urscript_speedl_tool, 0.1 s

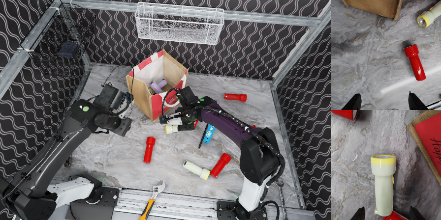R 82 781 412, -27 94 21, -12 -25 96, 53. L -152 661 343, 18 92 35, 88 1 -48, 57. Camera 884, 2 85 53, 100 -2 0

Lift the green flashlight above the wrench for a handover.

speedl(in_tool([-0.003, 0.001, 0.004, -0.04, 0.00, 0.00]), a=5) # right
rq_move(111) # right
speedl(in_tool([0.000, 0.000, 0.000, 0.00, 0.00, 0.00]), a=5) # left
rq_move(98) # left
